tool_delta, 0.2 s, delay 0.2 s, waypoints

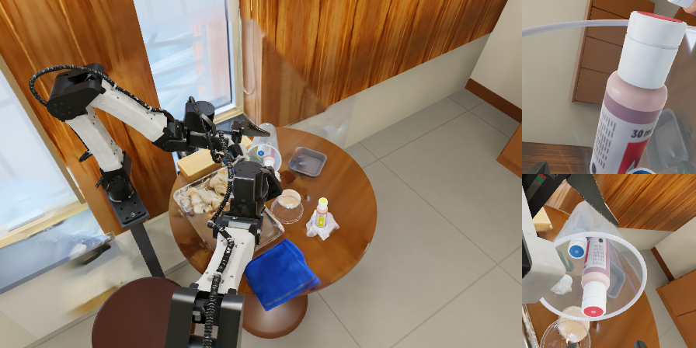R 5 712 607, 22 37 90, 82 -57 3, 33. L 1 756 735, 98 21 -2, -21 92 -32, 76. Camera 944, 0 76 65, 100 0 0

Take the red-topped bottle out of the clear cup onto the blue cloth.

R512500514502520511499 L500500500500500499491
